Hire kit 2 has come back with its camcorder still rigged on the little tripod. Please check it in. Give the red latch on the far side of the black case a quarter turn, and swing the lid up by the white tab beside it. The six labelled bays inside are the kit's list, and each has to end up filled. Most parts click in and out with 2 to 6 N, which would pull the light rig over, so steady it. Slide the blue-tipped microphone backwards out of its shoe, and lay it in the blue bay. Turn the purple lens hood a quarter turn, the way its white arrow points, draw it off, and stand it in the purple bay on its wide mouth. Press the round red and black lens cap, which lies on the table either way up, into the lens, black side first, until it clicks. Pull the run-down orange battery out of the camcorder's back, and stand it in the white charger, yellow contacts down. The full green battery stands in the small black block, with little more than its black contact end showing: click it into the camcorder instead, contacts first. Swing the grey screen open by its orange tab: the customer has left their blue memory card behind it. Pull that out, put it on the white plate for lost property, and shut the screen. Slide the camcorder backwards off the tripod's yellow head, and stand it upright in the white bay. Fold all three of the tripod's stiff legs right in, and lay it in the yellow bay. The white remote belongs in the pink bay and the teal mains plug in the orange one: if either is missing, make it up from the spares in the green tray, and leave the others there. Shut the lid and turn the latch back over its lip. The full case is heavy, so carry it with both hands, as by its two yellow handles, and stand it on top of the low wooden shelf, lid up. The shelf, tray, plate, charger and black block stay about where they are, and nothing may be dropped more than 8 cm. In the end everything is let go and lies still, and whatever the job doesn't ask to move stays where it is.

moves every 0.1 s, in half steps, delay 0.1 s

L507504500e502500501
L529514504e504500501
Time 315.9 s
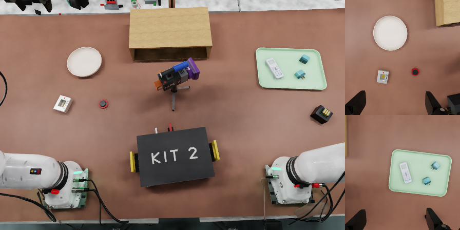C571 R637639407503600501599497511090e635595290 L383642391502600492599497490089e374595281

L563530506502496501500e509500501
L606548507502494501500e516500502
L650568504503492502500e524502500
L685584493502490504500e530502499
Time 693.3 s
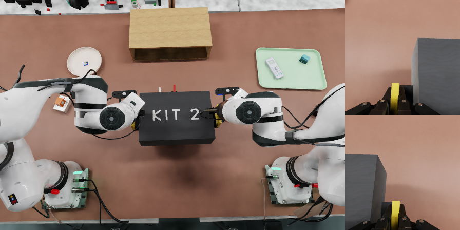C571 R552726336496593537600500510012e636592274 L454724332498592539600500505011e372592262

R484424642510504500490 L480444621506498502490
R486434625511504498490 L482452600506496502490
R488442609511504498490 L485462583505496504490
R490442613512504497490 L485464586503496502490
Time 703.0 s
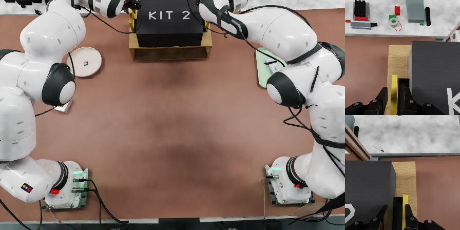C571 R540700459494591541600503507029e596631324 L447702457501591541600497503029e404626318

R532440452496504495500 L488424455501500506500
R533470465496504495500 L485454469501498508500
R531498478496506495540 L483480483501498508540
R529512487497506493540 L483496493503498510540
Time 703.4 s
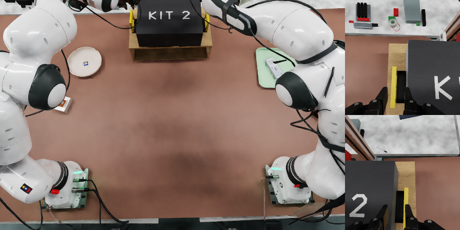C571 R541689454494591540600503508029e598624319 L448691451502592540600496503029e402619313

R527514490497506493540 L487498498504498508540
R525510493497506493540 L488494499504498508540
R520504492498504496535 L493490500505498506534
R512500494500504497521 L496490499505498504522
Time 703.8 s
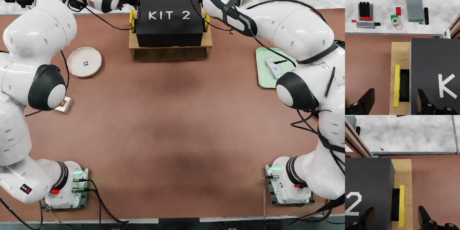C571 R543691454496592540600501507075e598623319 L446692450500592540600499503074e402618312

R506496495500502500510 L498492499503500500510
R502496494 L498494499
R500498497
hold
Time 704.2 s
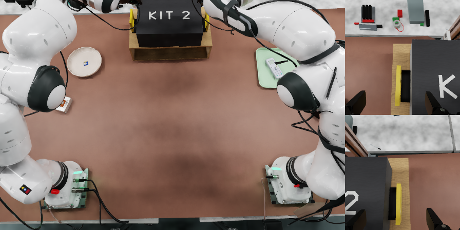C571 R545691453497592539600500506090e598622318 L446691450498591542600500503089e403618311

hold
L500502503
R498500503 L502502504
R498500503
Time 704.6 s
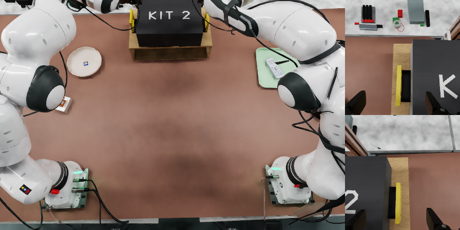C571 R545691452497592539600500505090e598622318 L446691450499591542600500503089e402617311

R498500503
R498500503
R498500503
R498500503 L503502502
R498500503 L503500502
R498500503 L503500502
R498500503
hold
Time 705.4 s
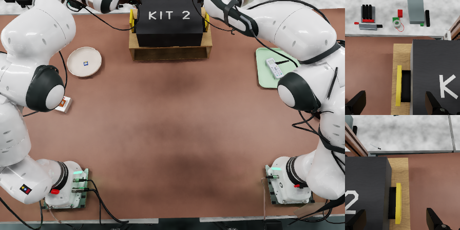C571 R545691453497592539600501505090e598622318 L446691450499591542600500503089e402617311

hold
hold
hold
hold
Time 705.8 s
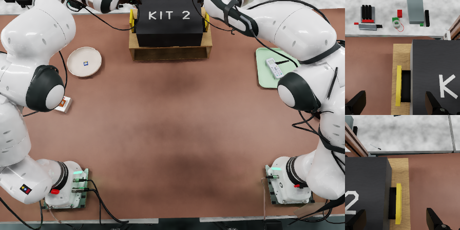C571 R545691453497592539600501505090e598622318 L446691450499591542600500503089e402617311

hold
hold
hold
hold
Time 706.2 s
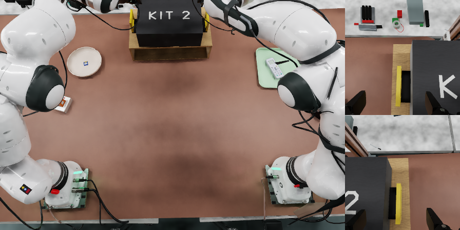C571 R545691453497592539600501505090e598622318 L446691450499591542600500503089e402617311

hold
hold
hold
hold
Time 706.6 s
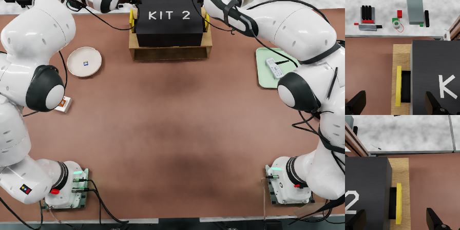C571 R545691453497592539600501506090e598622318 L446691450499591542600500503089e402617311

done
